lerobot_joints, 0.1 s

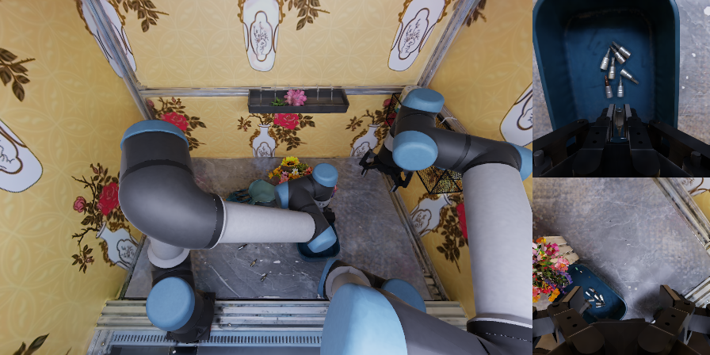R joints -205 -116 116 -89 -91 17, 329 -310 317, -1 -1 -100, -67 -74 1, 85. L joints -249 -74 114 -130 -90 112, 314 -129 92, 1 0 -100, 2 100 0, 10. Camera -120 36 880, 64 2 -77, 1 -100 -2
{"right_j1.pos": -204.6, "right_j2.pos": -116.4, "right_j3.pos": 115.7, "right_j4.pos": -89.0, "right_j5.pos": -90.6, "right_j6.pos": 17.3, "right_grip.pos": 100, "left_j1.pos": -248.7, "left_j2.pos": -74.4, "left_j3.pos": 114.1, "left_j4.pos": -130.2, "left_j5.pos": -90.0, "left_j6.pos": 112.5, "left_grip.pos": 12}

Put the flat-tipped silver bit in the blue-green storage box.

{"right_j1.pos": -204.6, "right_j2.pos": -116.4, "right_j3.pos": 115.7, "right_j4.pos": -89.0, "right_j5.pos": -90.6, "right_j6.pos": 17.3, "right_grip.pos": 100, "left_j1.pos": -248.6, "left_j2.pos": -72.0, "left_j3.pos": 115.7, "left_j4.pos": -133.9, "left_j5.pos": -90.0, "left_j6.pos": 112.5, "left_grip.pos": 1}
